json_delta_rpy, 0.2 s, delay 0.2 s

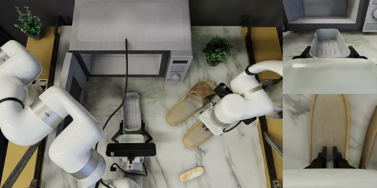R -133 -215 38, 0 0 -100, 77 64 0, 10. L -118 90 37, 99 1 -17, 1 -100 0, 73. Camera -321 50 972, 33 0 -94, 0 -100 0

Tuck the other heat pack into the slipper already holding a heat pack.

{"right": {"position": {"x": 1.0, "y": -0.4, "z": 0.0}, "grip": 0.11}, "left": {"grip": 0.56}}
